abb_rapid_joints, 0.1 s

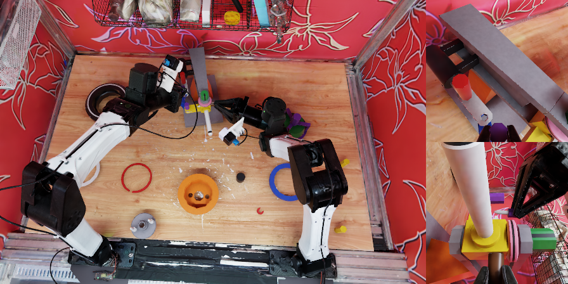R joints 17 125 65 61 -56 -88, 456 -28 147, 32 95 0, 2 -1 100, 14. L joints -21 105 82 -14 12 0, 480 87 184, 66 -46 -59, -50 -86 12, 13. Camera 24 -38 890, 38 2 -93, 5 -100 -1
T_ROB_R: MoveAbsJ [16.8,125.2,65.0,60.8,-55.9,-88.0], vmax, fine, tool0;
T_ROB_R: g_MoveTo 13.6;
T_ROB_L: MoveAbsJ [-20.7,105.2,82.1,-14.4,12.0,0.4], vmax, fine, tool0;
T_ROB_L: g_MoveTo 12.9;

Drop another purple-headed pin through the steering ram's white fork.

T_ROB_R: g_MoveTo 10.6;
T_ROB_L: MoveAbsJ [-20.1,105.8,80.7,-6.2,11.6,4.9], vmax, fine, tool0;
T_ROB_L: g_MoveTo 0.0;
